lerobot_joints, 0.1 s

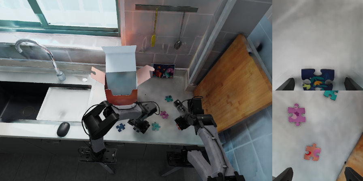R joints 6 48 41 -56 2 -32, 202 -229 128, 44 2 -90, 55 -80 25, 78. L joints -53 99 57 -47 1 -20, 174 27 14, 0 0 -100, -54 -84 0, 74. Camera -171 42 967, 54 1 -84, 5 -100 2
{"right_j1.pos": 5.8, "right_j2.pos": 48.1, "right_j3.pos": 41.2, "right_j4.pos": -56.4, "right_j5.pos": 2.1, "right_j6.pos": -31.5, "right_grip.pos": 85, "left_j1.pos": -53.0, "left_j2.pos": 99.2, "left_j3.pos": 56.6, "left_j4.pos": -46.8, "left_j5.pos": 0.6, "left_j6.pos": -19.9, "left_grip.pos": 81}

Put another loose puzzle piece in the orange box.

{"right_j1.pos": 0.2, "right_j2.pos": 56.2, "right_j3.pos": 36.2, "right_j4.pos": -51.1, "right_j5.pos": 0.6, "right_j6.pos": -22.1, "right_grip.pos": 86, "left_j1.pos": -53.0, "left_j2.pos": 99.2, "left_j3.pos": 56.6, "left_j4.pos": -46.8, "left_j5.pos": 0.6, "left_j6.pos": -19.9, "left_grip.pos": 81}
